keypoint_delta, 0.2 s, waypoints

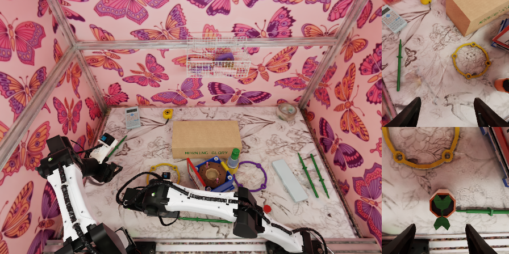R -101 785 258, 2 97 26, 100 -1 -6, 67. L -292 660 374, 34 77 54, 85 0 -53, 68. Camera 880, -1 77 64, 100 1 0

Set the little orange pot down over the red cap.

R499502502491499500500502499 L500500500504500497496500502
